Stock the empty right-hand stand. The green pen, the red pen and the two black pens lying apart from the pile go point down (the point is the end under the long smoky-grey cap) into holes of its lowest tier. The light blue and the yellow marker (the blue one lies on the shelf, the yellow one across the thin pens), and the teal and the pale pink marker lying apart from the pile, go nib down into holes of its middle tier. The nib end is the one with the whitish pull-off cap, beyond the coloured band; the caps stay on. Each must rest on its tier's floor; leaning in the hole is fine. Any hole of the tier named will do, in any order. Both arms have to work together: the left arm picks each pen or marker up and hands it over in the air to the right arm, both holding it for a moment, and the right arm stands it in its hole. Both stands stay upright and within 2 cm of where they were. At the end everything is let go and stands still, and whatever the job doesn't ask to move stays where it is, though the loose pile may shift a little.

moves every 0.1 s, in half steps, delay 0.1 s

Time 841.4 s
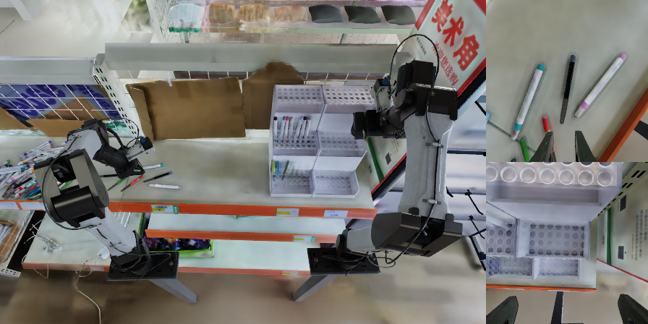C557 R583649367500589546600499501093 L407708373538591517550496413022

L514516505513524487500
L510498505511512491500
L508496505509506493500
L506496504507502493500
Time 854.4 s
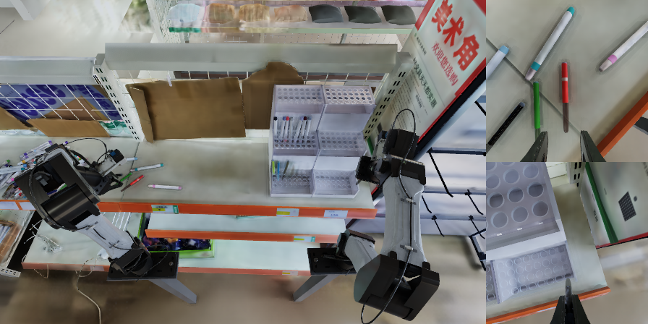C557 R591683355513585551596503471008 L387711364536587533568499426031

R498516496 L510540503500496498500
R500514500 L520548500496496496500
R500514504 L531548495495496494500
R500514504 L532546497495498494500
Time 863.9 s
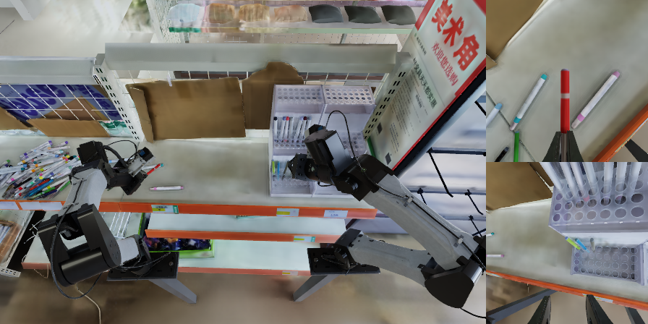C557 R529668354463572559591539510034 L416699364534577554565523427007

R339488484508468545500 L651408475559546471493
R338508470504460543500 L653412469549552466493
R340534466501458536500 L651420467533556463493
R344546469499456532500 L650428461519560461493
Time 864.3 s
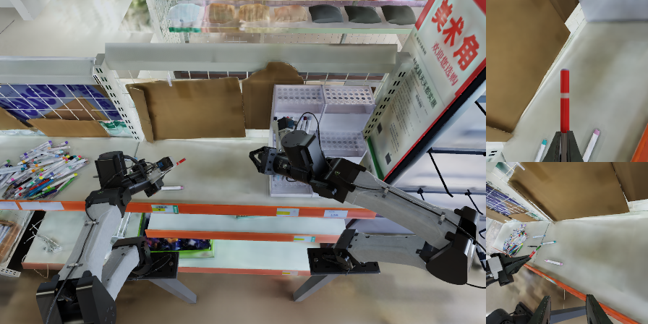C557 R500658355433545558571562533034 L441684361557548566548546425007

R363562480496466518500 L625440464507552466493
R380572492493474507500 L603456467498546472493
R408572500490484499500 L560474479494528481493
R425556508492490497500 L529480488495514488493
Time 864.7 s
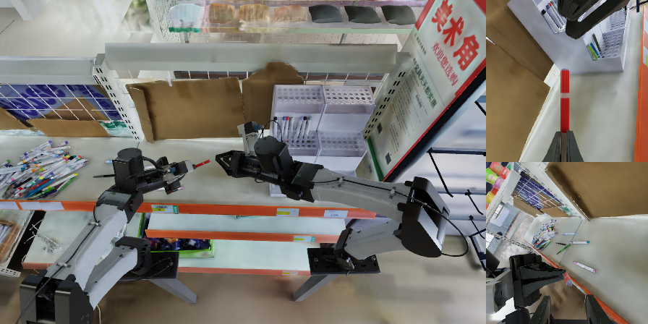C557 R478664356419534548556570545034 L461676357580533550532547418007

R452522502496492502500 L512480497499506492493
R472502494498494504500 L508482499501504494493
R485500487498494502500 L506484499
R487500489 L506486499
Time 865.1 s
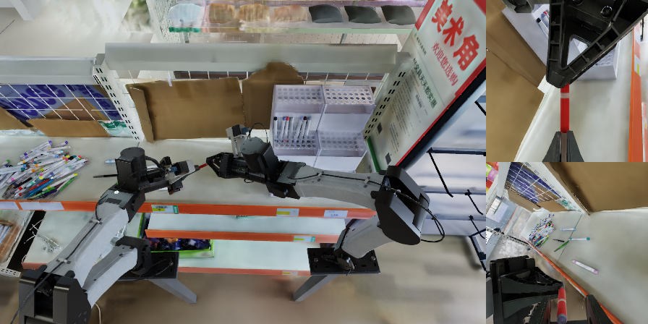C557 R472668358419536546556570545034 L462675356583531547531544416007

R487502487 L506486501
R487504487 L504486500
R489506489 L502488502
R492506495 L502488502
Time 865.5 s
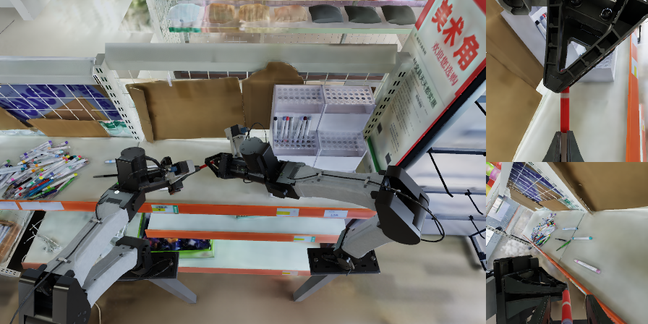C557 R471668357418536544555570545034 L463675355584531546531543415007

R496502498 L500488504
L500488504
L500490504
L500494502
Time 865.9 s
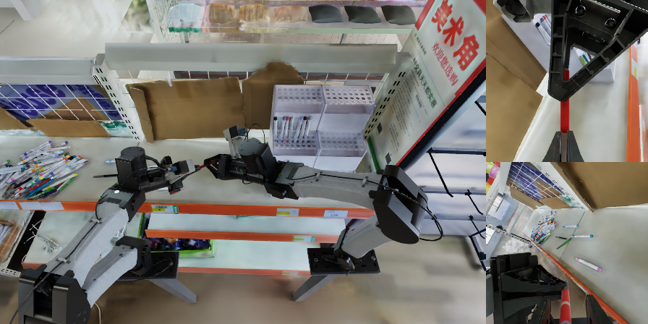C557 R470669357417536544555571545034 L463674355584530546531543415007

hold
hold
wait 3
R500498500500500500489
R498496498500500500489
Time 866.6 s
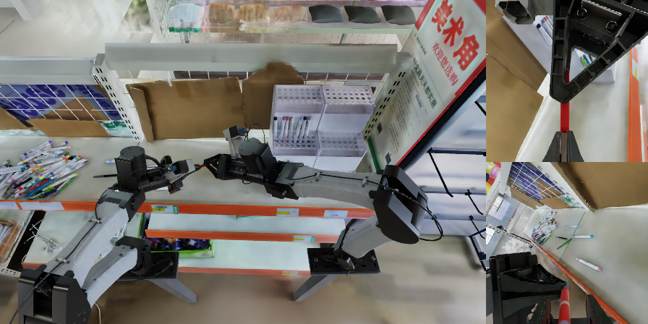C557 R470669357417536544554571545031 L463674355584530546531544415007

R498496498500500500472
R498500500500502500477
R502502500500502500494
R500502500500502500494
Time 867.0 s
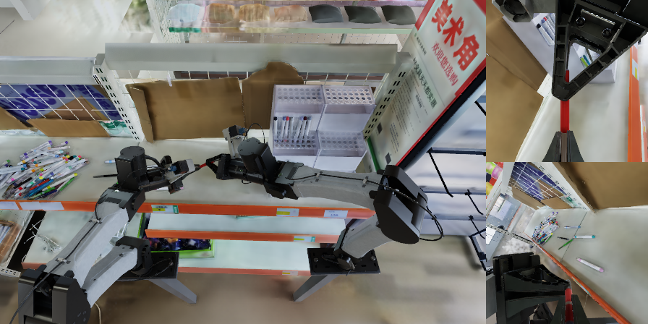C557 R470668356417535543554571546007 L463674355584530546531544415007

R500502500500500500494
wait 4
L500500502500500502525
L500500502500500502525
R502504500 L500500500500500500516
R504506500 L498506500
R504506500 L498506498
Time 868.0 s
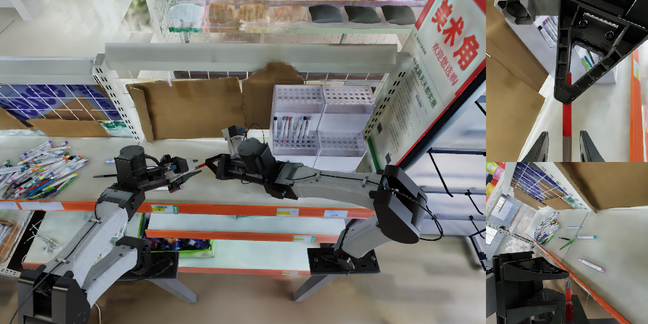C557 R469667356417534543553571546007 L463673356584529546531544416030

R504506500 L498506498
R534504499497506490494 L469508489
R565500495497512484494 L437510481498498502500
R607480493500520478494 L401514484503484508500
R637462492504526476494 L383508488513476513500
R661466496505530470494 L373512503514464521500
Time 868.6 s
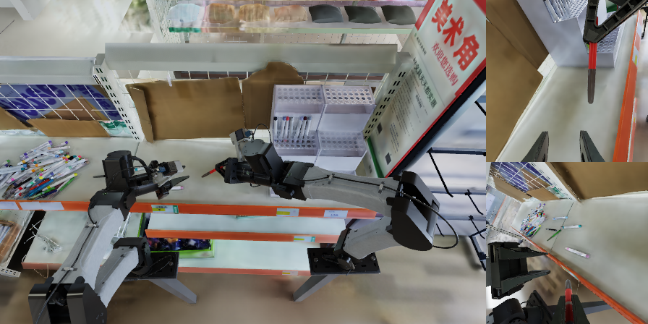C557 R480669353424548544564566540007 L450679354577538552539536415030

R669474500505532466494 L372516517514456529500
R670480504507532462494 L365532525495454530500
R666474508509530465494 L353546528478452528500
R664470512511530467494 L345560529460458523500
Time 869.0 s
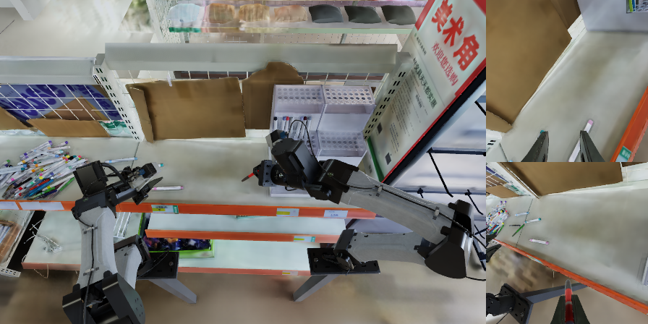C557 R508669349444566551583550526007 L428684356555547569557539428030

R664472512513528467494 L343568527450464518500
R663486514511526465494 L343572525448474516500
R663498516509522465494 L342574521447482512500
R657516517509518465494 L348574517449492510500
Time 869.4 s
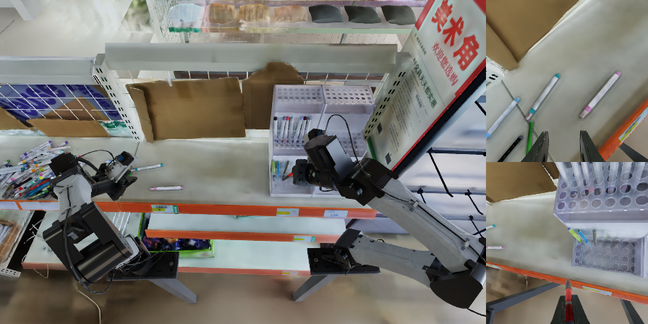C557 R536669350469575558594533508007 L402696361539570559571518432030

R649534515505512464494 L352574516455498510500
R634560507499504464494 L377564512463504509500
R620570504493498465494 L397556505469504507500
R594566504493492469494 L436534501483504507500
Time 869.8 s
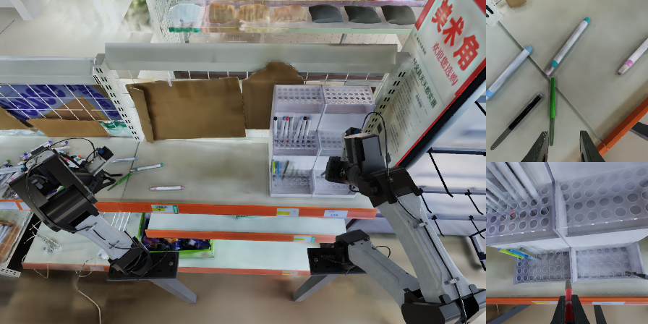C557 R564673354493576564598517491007 L380708365537584540572501431030

R578558505494490473494 L466516495494502505500
R546558500496486482494 L489504493
R524562496495488488494 L492502495
R507546493495488494494 L494500496
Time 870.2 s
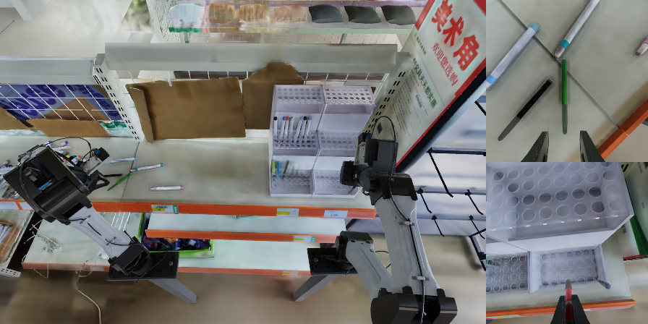C557 R577682356504578563599505488007 L375711365535587535571500429030

R501528492496492498494 L494500496
R500512496500494498494 L496502498
R498512496
R501512494
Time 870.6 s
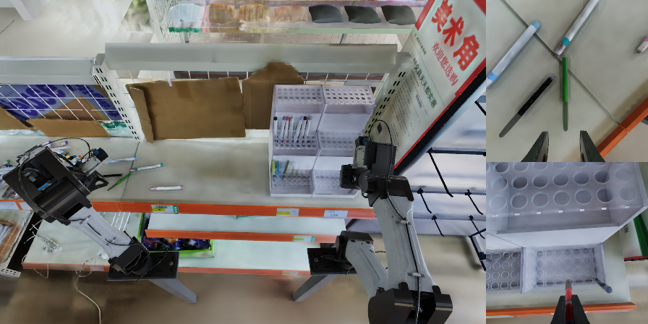C557 R578685356503579562600503491007 L374711365535587535571500430030

R501512494
R501508494
R498504496
R498500498
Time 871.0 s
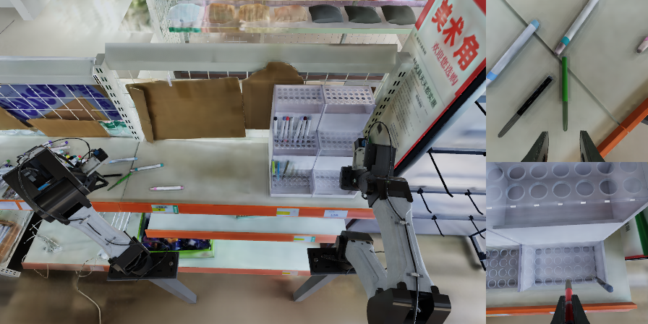C557 R578687355503579561600502492007 L374711365535587535571499430030

hold
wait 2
R500506496 L505510506
R501510490 L511524511
R501512492 L519534514
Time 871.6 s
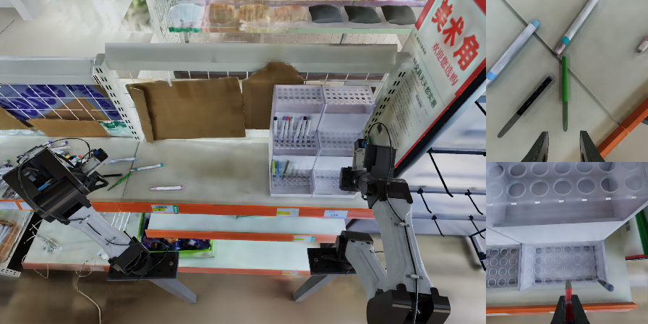C557 R578687354503579561600502493007 L373711365534587535571500430030

R502512496 L531544511497500494500
R502514498 L542548508493500491500
R502512500 L542546506493500491500
R500512500 L538540503495498492500
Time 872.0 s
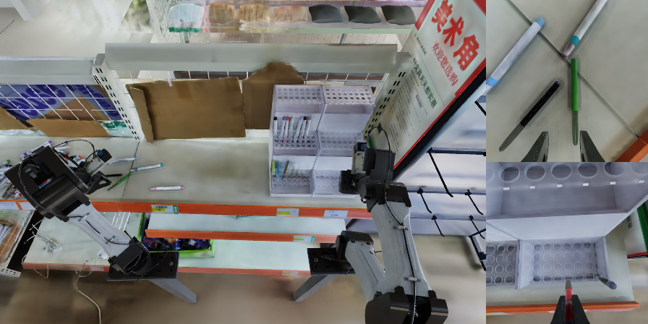C557 R578690354503579561600502493007 L374716369533587536571503429030

R500512502 L534538501495498494500
R502516504 L534534499495498494500
R501518506 L534532497493498493500
R500518504 L529524492493498493500
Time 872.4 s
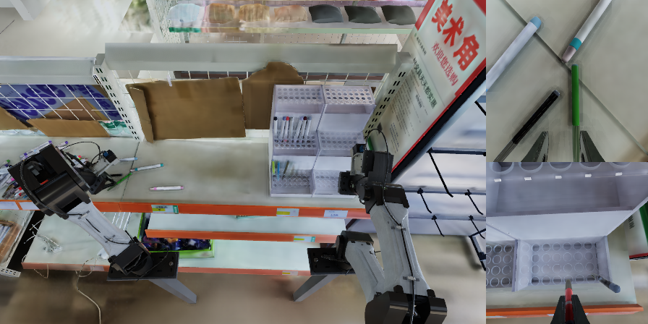C557 R578692354503579562600502493007 L376720370533587537571503430030

R500520504 L525520490493498493500
R502512502 L523516490495500494500
R502506500 L523516490495500494500
L523514490495500494500
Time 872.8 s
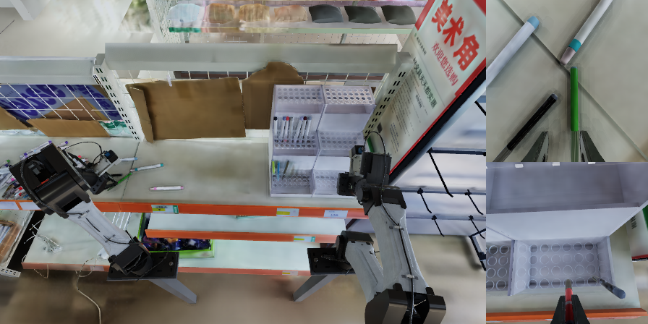C557 R578694355503578562600502493007 L376721371533587536572502430030

L523514492496500496500
L519510494
L512504497
hold
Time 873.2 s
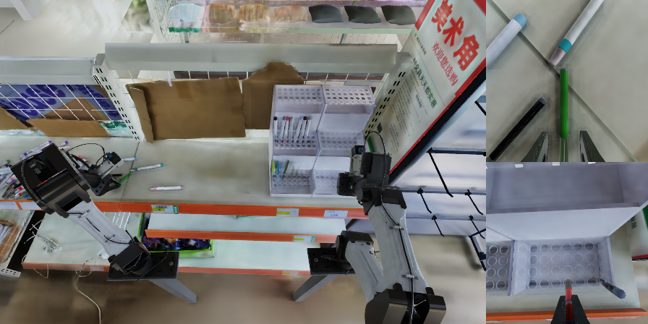C557 R578694355503578562600502493007 L379723369535587535572499430030

hold
hold
hold
hold
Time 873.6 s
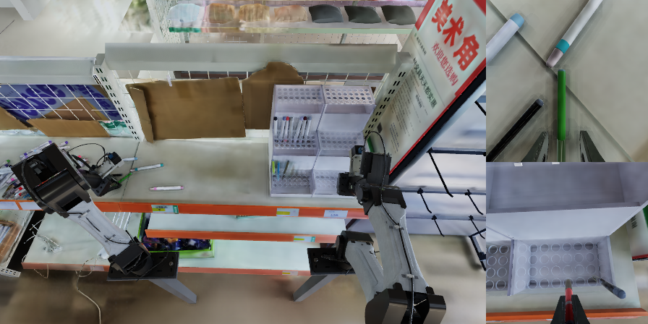C557 R578694355503579562600502493007 L379723369535587534572498430030

hold
R500514502 L498498500500500500469
R500528504 L498498500500500500469
R500542502 L498498502500500500491
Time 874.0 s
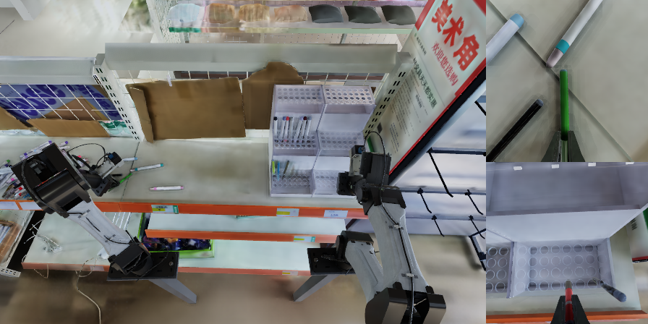C557 R578695355503578563600502493007 L379723369535587534572498430007

R500544500 L498498500500500500494
R498538500 L498498500500500500494
R498534500 L498498500500500500494
R498526502
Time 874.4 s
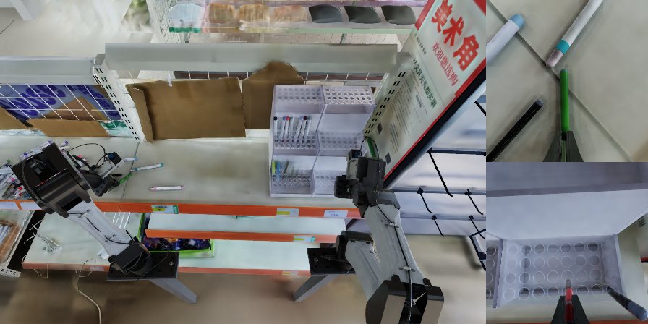C557 R578701356503578562600502493007 L379723369536587534572498430006

R498522502
R498512500498502502518 L496498502
R498506498498502502518 L496498502
R498502500498502502513 L496498504
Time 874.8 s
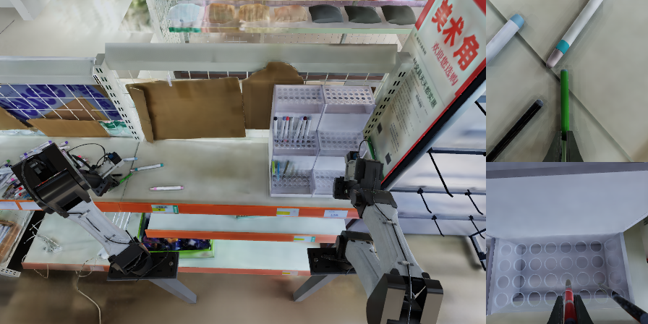C557 R578704357503578562600502493017 L379723369536587534572498430006

L498498504
L498498504
L498498502
R497474490 L498470502
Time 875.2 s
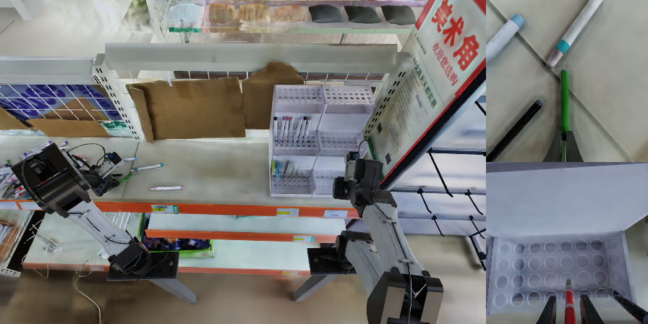C557 R578705357502579561600503492024 L379723369536587534572498430006

R496450482 L498440502
R483408483506498501500 L510402505510500505494
R473374492514498501500 L521374508519502512494
R433376504515494511511 L564376501533502513494
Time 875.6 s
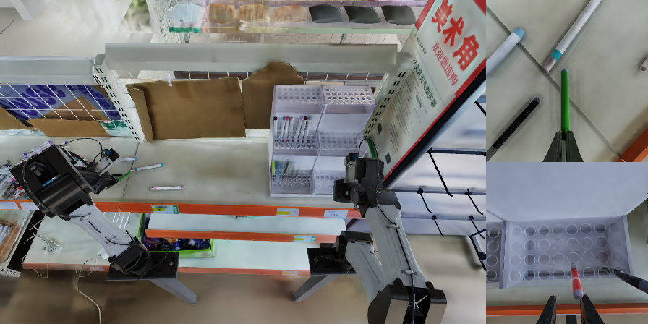C557 R575700351500583556600504494024 L381714368537587534572497430006

R400388518514492521511 L600394498543504512494
R380402520512492529505 L636422479546508504494
R378410518505496533500 L649442472544510498494
R374416515505498535500 L653450471547516492494
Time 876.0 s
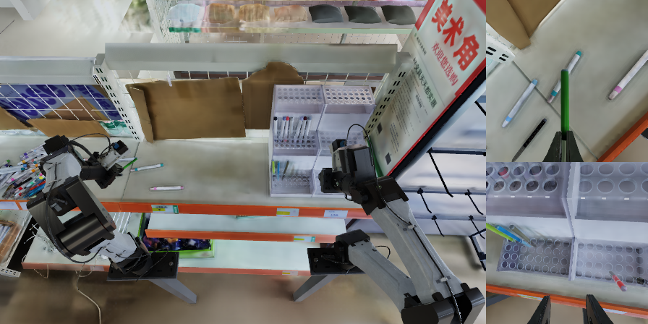C557 R556683353483578561599514509034 L397695368530579554566524429006

R370420515505496539500 L653454469547520486494
R363428510506492543500 L653460467542528477494
R359434504504488547500 L654466465536536473494
R354444496504484549500 L654470463525542468494
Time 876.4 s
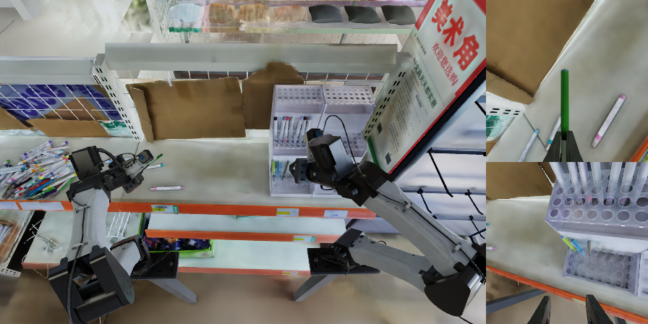C557 R531673354462571559592533520034 L422684365541557572554548431006

R350450489502480550500 L654476461515548465494
R347460481502474550500 L646480462503550464494
R348474475498470550500 L638488461491550465494
R354498476496470542500 L613498465484542471494
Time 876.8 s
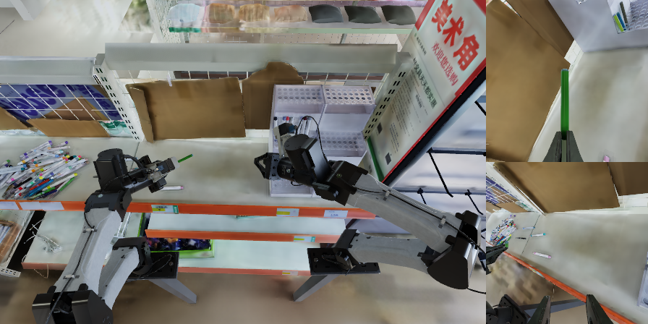C557 R504663354435550557575556535034 L448674360569536563539555426006

R359520480493472532500 L593506472480536476494
R380536494493478517500 L552518480481518484494
R399540507493484509500 L523522488483508493494
R420530515494490505500 L507522493486500497494
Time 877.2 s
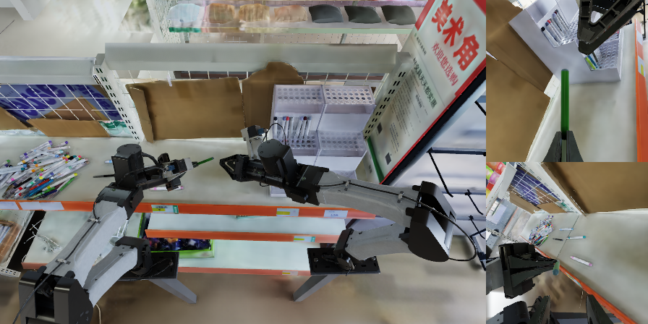C557 R481665354420536547557569545034 L462672357583529547530548418006

R432512520498494504500 L502520494490500499494
R455486514501496506500 L502520496492500499494
R473476508503496506500 L500520496494498499494
R486472503503498506500 L500520496494500499494
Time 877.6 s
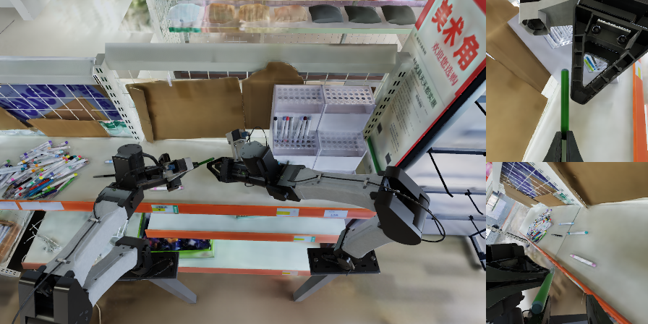C557 R472672356419539544557570544034 L463672356584529546530546417006

R488470505503498508500 L500514498
R487468507503500506500 L502510498
R489470507503500506500 L500506498
R494482505
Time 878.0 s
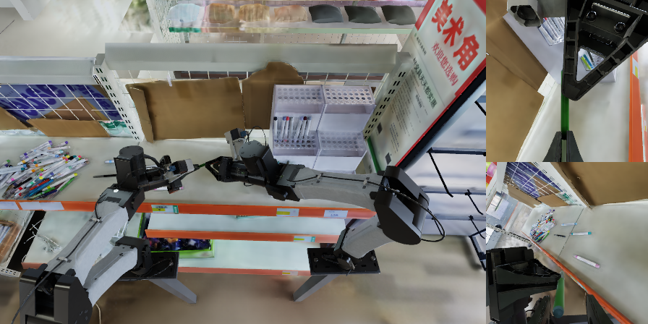C557 R471670356418536543555571545034 L463674356584530545530544415006

R498496502
hold
hold
hold
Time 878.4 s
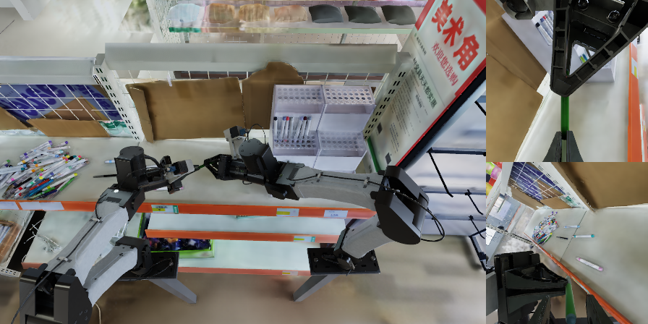C557 R470668356417535543554571545034 L463674356584530545530544415006

hold
hold
R500502500500500500466
R500502500500500500466
R500502500500500500490
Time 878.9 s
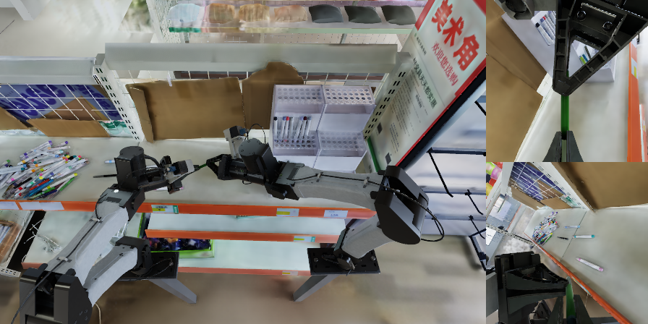C557 R470668356417535544554571545009 L463674356584530545530544415006

R500500500500500500495
R500500500500500500494
R500500500500500500494
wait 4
L500498502500500500527
L500498502500498500527
L500498500500500500517
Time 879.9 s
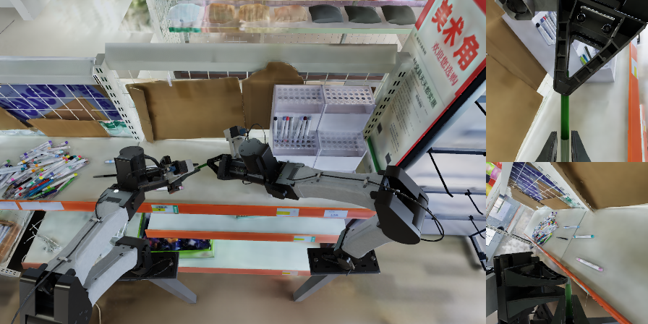C557 R470668356417535544554571545007 L463674356584530545530544415023

hold
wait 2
R532498497499504492494 L473500492500498500500
R565494493497508484494 L443500483498496500500
R609478487500514476494 L413502489486480495500
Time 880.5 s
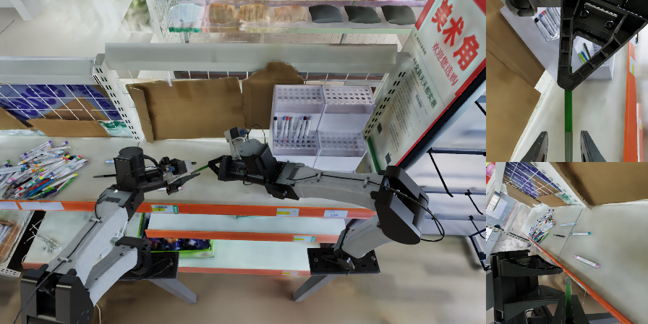C557 R472671355419541543558570543007 L460676355583532545532540414032

R641458490504518474494 L402498494481468488500
R663460492507522468494 L409496510469452483500
R669468494507524464494 L420494523463444483500
R669472498507522462494 L421496529454436480500
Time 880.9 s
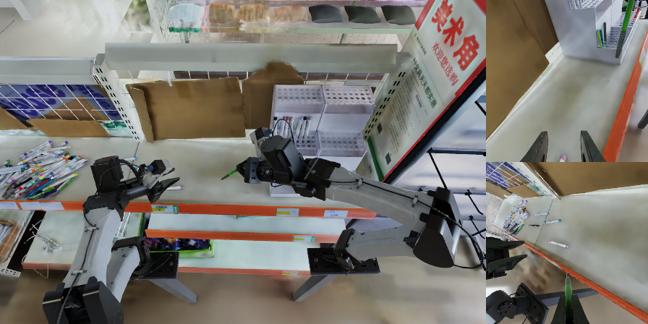C557 R496669351433559546574559533007 L444681354573538557552522418032

R668468504509522463494 L413506535446426479500
R666476506511520461494 L408514538440420477500
R666488506510518459494 L404520540434416474500
R666508512508516456494 L400524538432414472500
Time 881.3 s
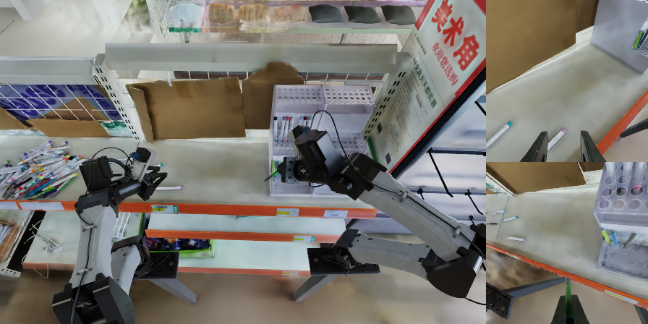C557 R525667350455573551589540520007 L432683358556549567579494438032

R663520518508514456494 L396524537432412472500
R647536518506508458494 L395524535434410472500
R631554515500502458494 L393524535436410474500
R608572507493496461494 L393526533438408477500
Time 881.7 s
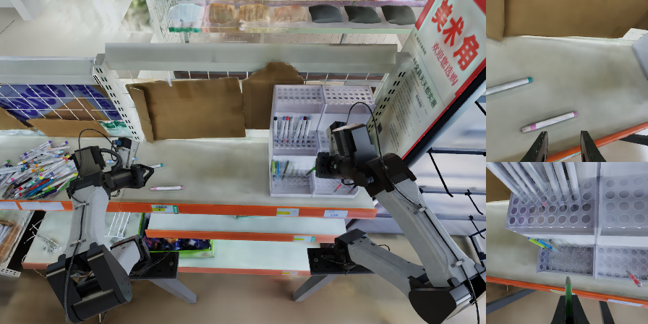C557 R553669354481579559598521504007 L419689363538568563592464483032

R592576504491494465494 L391528531439406481500
R558572501492490475494 L389528531443404483500
R533572495493488483494 L385532528443402487500
R513556489493490491494 L383534528445400491500
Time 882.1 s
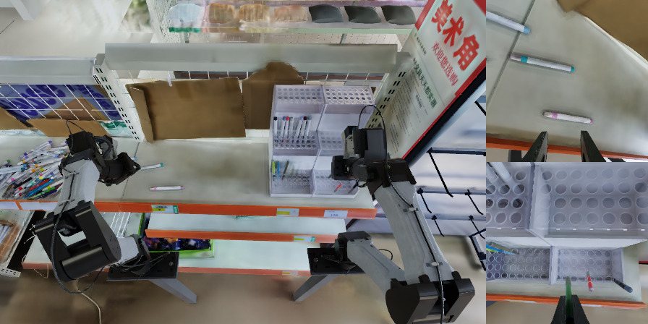C557 R568678357495582557600505500007 L404695367523585548582457537032

R505538486494492496494 L379536528446398495500
R501520490498494498494 L375536528450396502500
R499518490 L373540525451394508500
R499518488 L376540524455396512500
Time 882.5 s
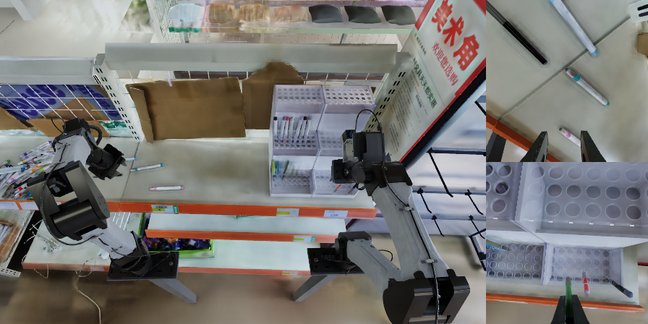C557 R569682357496583556600503503007 L389703373510596527552472581032

R501518488 L378540522456398516500
R501514492 L390532517462410519500
R500508496 L402526514468422519500
R498504498 L431512506480446518500
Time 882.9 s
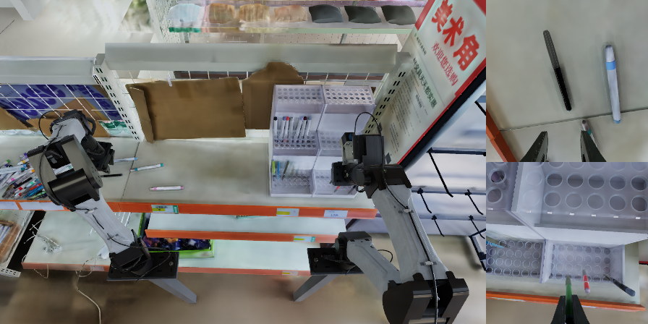C557 R569684356496583555600502504007 L374710377500600505512495599032

L452502500491466515500
L470496495495482512500
L474496496497488510500
L476496496497492510500
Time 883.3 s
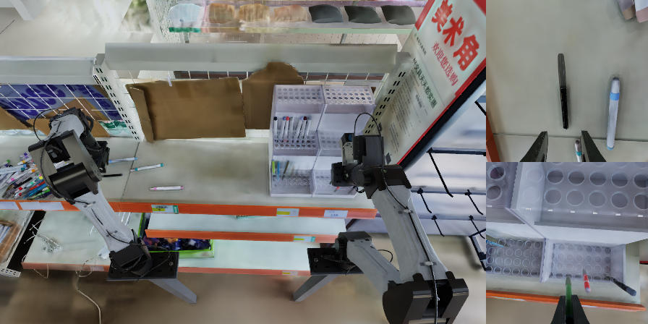C557 R569684356496583555600502505007 L370711378496600500496500600032

L478496496497492508500
L482496496498494506500
L488500499
L494502498
